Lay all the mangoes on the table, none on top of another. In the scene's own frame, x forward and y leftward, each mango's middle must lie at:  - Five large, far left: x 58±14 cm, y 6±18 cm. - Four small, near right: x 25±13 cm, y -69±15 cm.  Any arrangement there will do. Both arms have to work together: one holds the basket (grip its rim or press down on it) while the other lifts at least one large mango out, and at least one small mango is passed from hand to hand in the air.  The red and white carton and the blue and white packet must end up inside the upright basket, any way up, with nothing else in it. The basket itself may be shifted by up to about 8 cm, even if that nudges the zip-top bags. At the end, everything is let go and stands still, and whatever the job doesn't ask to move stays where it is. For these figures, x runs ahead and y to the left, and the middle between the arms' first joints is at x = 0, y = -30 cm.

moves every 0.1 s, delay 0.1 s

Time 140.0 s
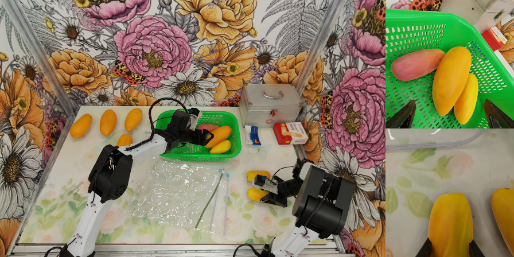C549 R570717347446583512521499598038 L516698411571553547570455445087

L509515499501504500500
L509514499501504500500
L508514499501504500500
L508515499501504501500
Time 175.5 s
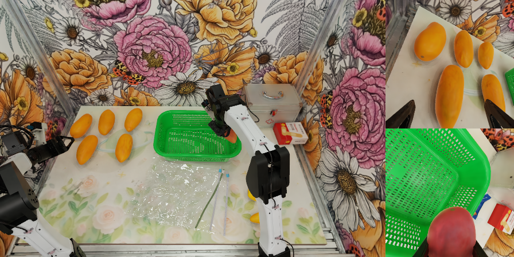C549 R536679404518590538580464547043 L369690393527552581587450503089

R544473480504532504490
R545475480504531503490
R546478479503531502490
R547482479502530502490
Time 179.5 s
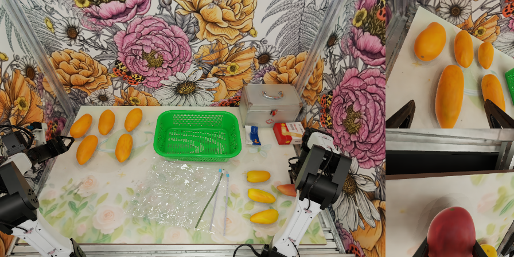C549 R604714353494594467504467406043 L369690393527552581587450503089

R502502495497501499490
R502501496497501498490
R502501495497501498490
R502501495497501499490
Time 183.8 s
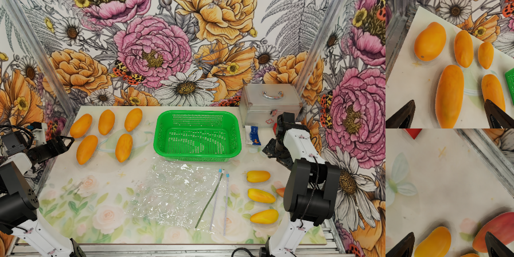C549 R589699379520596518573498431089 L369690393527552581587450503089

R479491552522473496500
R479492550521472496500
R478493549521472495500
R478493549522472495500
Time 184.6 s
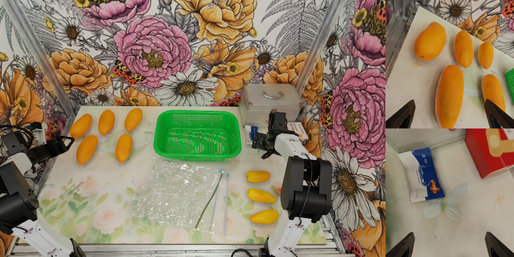C549 R579702400509585551597504476089 L369690393527552581587450503089

R481496544520479495500
R484495538517484496500
R487494533515488497500
R488494528513491498500
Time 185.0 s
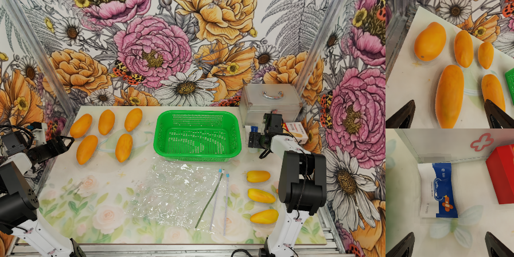C549 R577705408505581559599501489089 L369690393527552581587450503089

R489492526512492499500
R490490525512493500500
R491488525512493500500
R491487526513494500500
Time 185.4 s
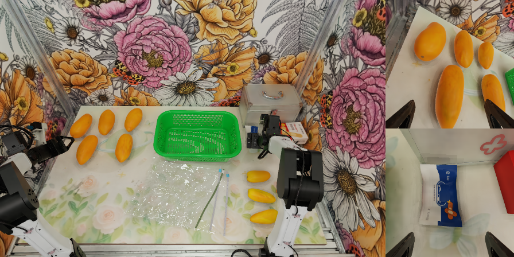C549 R576708410504580560600500494089 L369690393527552581587450503089

R491486526513494500500
R491483524512495500500
R491481522512495500500
R491480521512495501500
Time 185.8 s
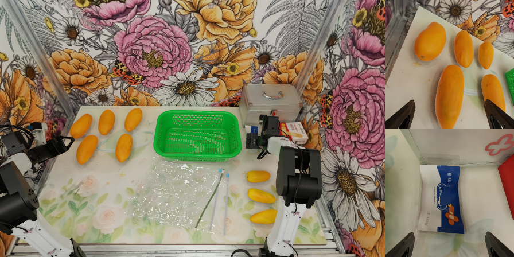C549 R576710412503579561600499495089 L369690393527552581587450503089

R492480519511496501500
R492481518511496501500
R493481518510496501500
R493483516510497500500
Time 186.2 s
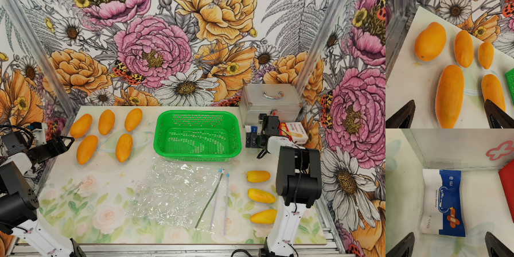C549 R575709413502578563600500496089 L369690393527552581587450503089

R495486513508497500500
R497491508505498500500
R500495504
R501498501
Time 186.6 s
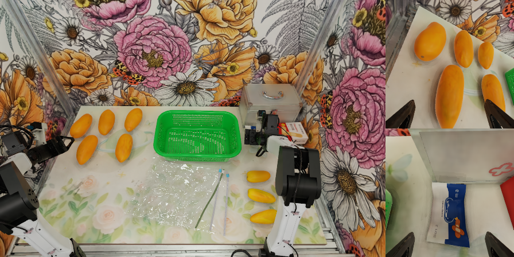C549 R573705417500573568600501500089 L369690393527552581587450503089

R502499500
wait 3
R500510506500502500500
R499518512500503500500
R500519513500504500500
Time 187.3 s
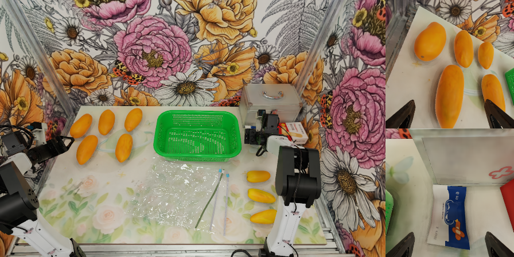C549 R573706419500572569600500500089 L369690393527552581587450503089

R500521512499504500500
R500516510500503500500
R502512512501503500500
R502511510501503500500
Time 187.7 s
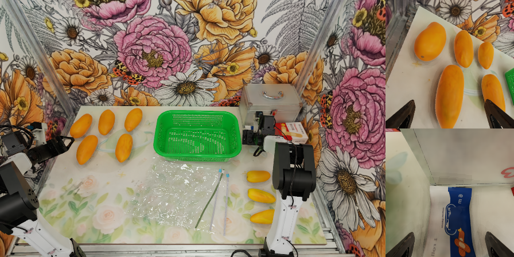C549 R573712421500573568600501499089 L369690393527552581587450503089

R502511508501503500500
R502511507
R501508505
R501508505
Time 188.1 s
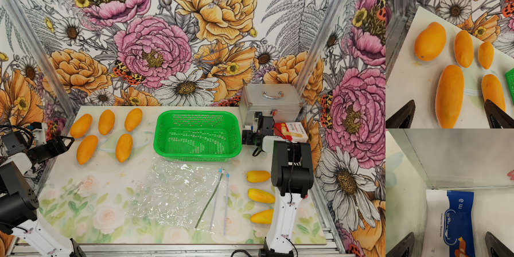C549 R573715424500573569600501499089 L369690393527552581587450503089

R501508505
R501509506
R501509504
R501507502
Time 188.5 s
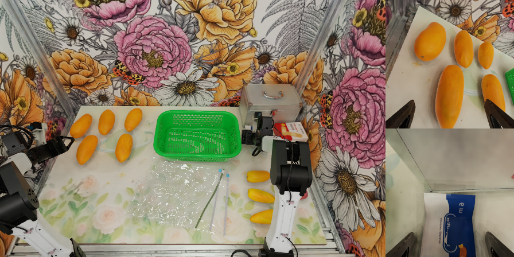C549 R573716425500572569600501499089 L369690393527552581587450503089

R501505501
R501503501
R501504501
R501504500
R501504500
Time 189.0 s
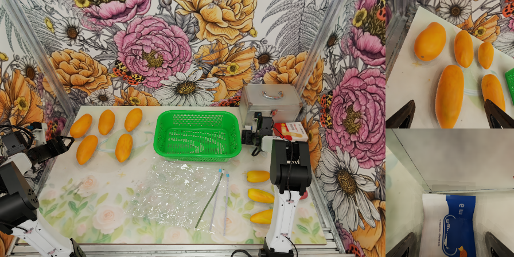C549 R573717426501572569600501498089 L369690393527552581587450503089

R500503499
hold
hold
hold
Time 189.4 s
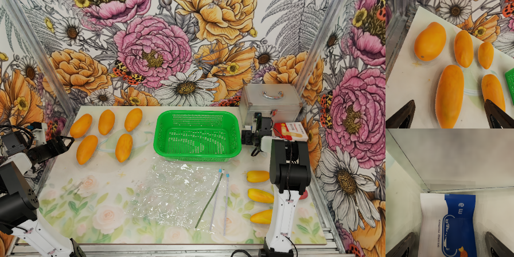C549 R573718426502572569600500497089 L369690393527552581587450503089

hold
R500500499499500500495
R500500499499500500495
R500500499499500500494
R500500499499500500494
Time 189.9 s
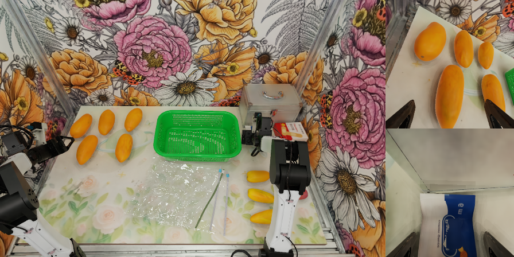C549 R573718426502572569600500496084 L369690393527552581587450503089

R500500499499500500494
R500501499499500500494
R500501499499500500494
R500501499499500500494
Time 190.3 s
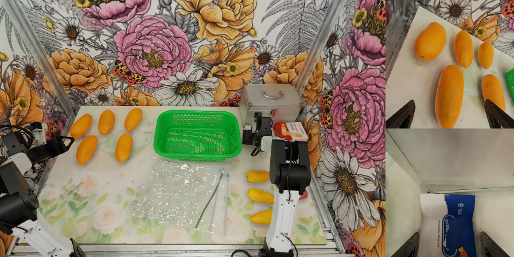C549 R573718426502572569600500496076 L369690393527552581587450503089

R500501500500500500494
R500501500500500500494
R500495499500500500494
R500489497500500500494
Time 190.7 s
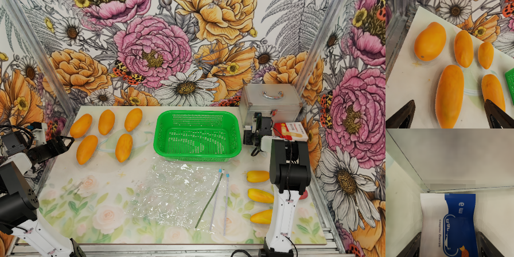C549 R573718426502573569600500496068 L369690393527552581587450503089

R500475494501499501494
R500461490501498502494
R499443485503495505494
R499426484507492507494
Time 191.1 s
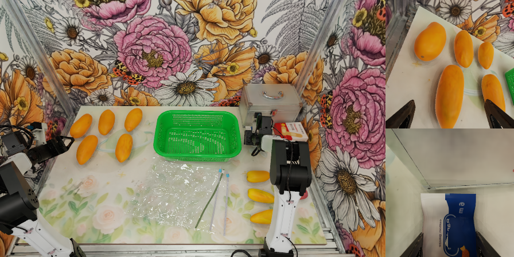C549 R573716424501575566600501497063 L369690393527552581587450503089

R498418482510488510494
R498421479510485512495
R486435479507481509495
R473446480504477505507
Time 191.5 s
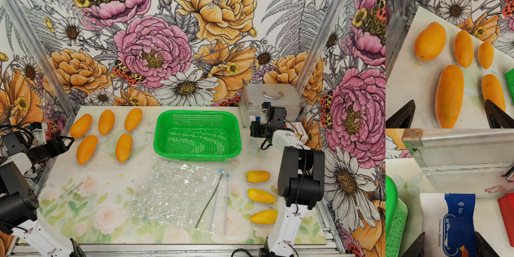C549 R574692419488568572599511506061 L369690393527552581587450503089

R459458486502474498500
R452465489501473494500
R448473492501474490500
R449479493500475487500
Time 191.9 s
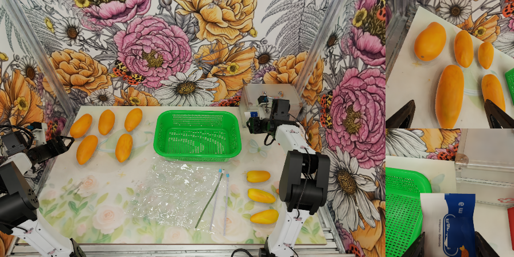C549 R563684418475569568596508528061 L369690393527552581587450503089

R452486494499476486500
R456493496498477485500
R460503498496479485500
R461513497494480486500
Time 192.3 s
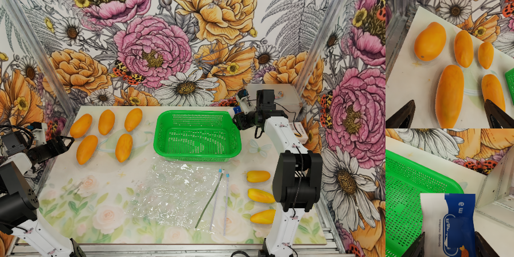C549 R549678418469571563588497547061 L369690393527552581587450503089

R462516495494481488500
R462515495495481490500
R462514495496482493500
R462513497497483495500
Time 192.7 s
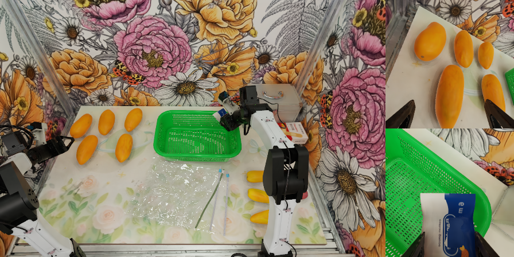C549 R535682418466578553577490563061 L369690393527552581587450503089

R461514496497484497500
R460515496497484499500
R460516496497485502500
R459517496498486504500
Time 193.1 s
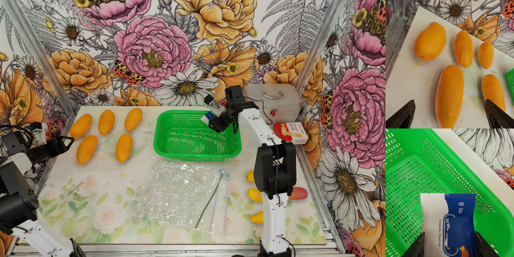C549 R523686419462581546566489574061 L369690393527552581587450503089

R459518496498487506500
R458517496499487508500
R457516499500488509500
R457516501502488510500
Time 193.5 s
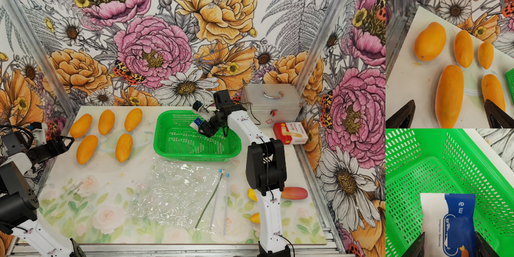C549 R511694417455581537558494581061 L369690393527552581587450503089

R459518502502489511500
R461520502502490511500
R466524502502491510500
R472525501501492509500
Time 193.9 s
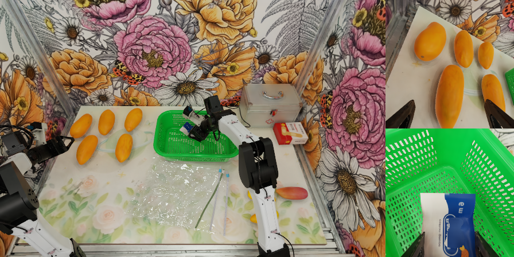C549 R500701417447578533550497586061 L369690393527552581587450503089

R478523499501494508500
R485522498500495507500
R488520497499496506500
R490518497499497505500
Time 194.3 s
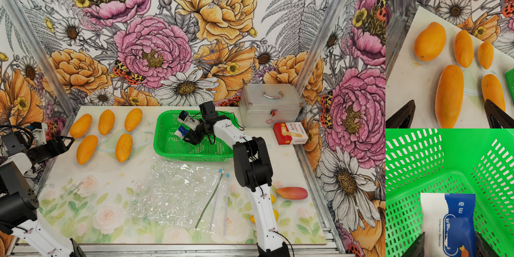C549 R494709418442575532547498588061 L369690393527552581587450503089

R491517496499497504500
R492516495499497504500
R493515495499497504500
R495515494498497504500
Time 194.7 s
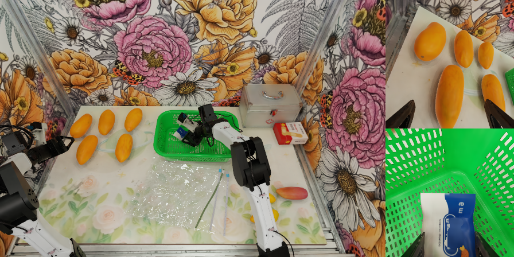C549 R493712419441574532546498589061 L369690393527552581587450503089

R496516494498498503500
R496515494498498503500
R496512494498498503500
R496510494498498503500
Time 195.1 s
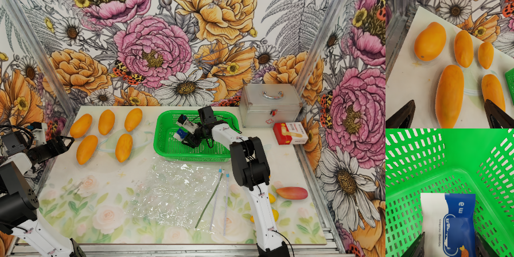C549 R493714419441574533546498589061 L369690393527552581587450503089

R496508494498498503500
R496508494498497503500
R497508493497497502500
R497508493497497502500
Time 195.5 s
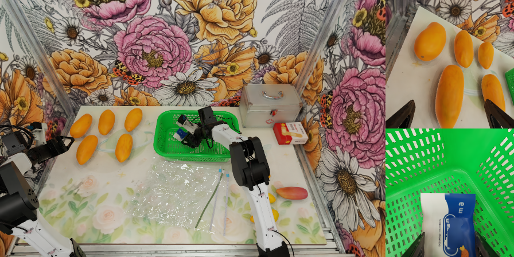C549 R492715419440573533546498589061 L369690393527552581587450503089

R498507494498498502500
R498505495
R499502497
hold
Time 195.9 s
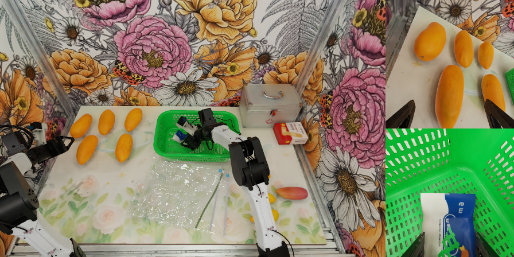C549 R492716418438572531544500590061 L369690393527552581587450503089

hold
hold
hold
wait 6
R501500499499500499529
